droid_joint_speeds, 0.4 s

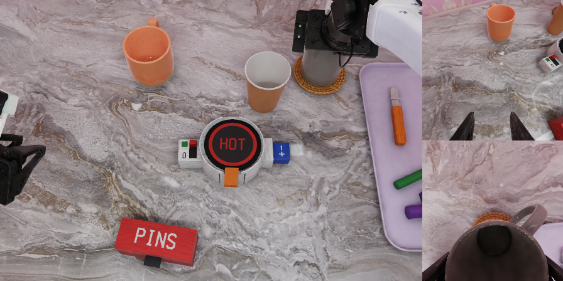R joints 17 122 100 -41 11 19, 504 -196 106, 47 -7 -88, -12 -99 2, 93. L joints 15 50 36 -34 29 29, 262 290 167, 69 -32 -65, -42 -91 0, 40. Camera -5 1 723, 45 2 -89, 1 -100 -2

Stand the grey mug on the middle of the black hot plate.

[-0.01, 0.00, 0.00, 0.00, 0.00, 0.00, 0.57, 0.00, 0.00, 0.00, 0.00, 0.00, 0.00, 0.57]
